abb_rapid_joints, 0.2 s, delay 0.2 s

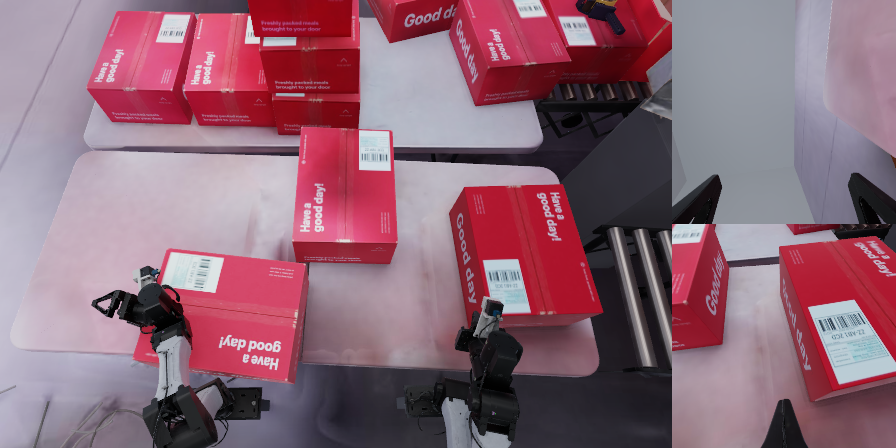R joints -11 29 55 -60 0 0, 182 -346 287, 82 -16 -55, -20 -98 -1, 0. L joints 26 70 31 21 -55 75, 227 576 222, 13 98 -17, -1 -17 -99, 94. Camera -17 0 1248, 42 -1 -91, -1 -100 1
T_ROB_R: MoveAbsJ [-11.3,28.9,54.8,-59.6,0.1,0.3], vmax, fine, tool0;
T_ROB_R: g_MoveTo 0.0;
T_ROB_L: MoveAbsJ [26.1,69.6,30.9,21.5,-54.9,74.8], vmax, fine, tool0;
T_ROB_L: g_MoveTo 94.2;

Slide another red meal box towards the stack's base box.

T_ROB_L: MoveAbsJ [21.3,65.6,28.0,14.7,-56.8,72.6], vmax, fine, tool0;
T_ROB_L: g_MoveTo 94.6;
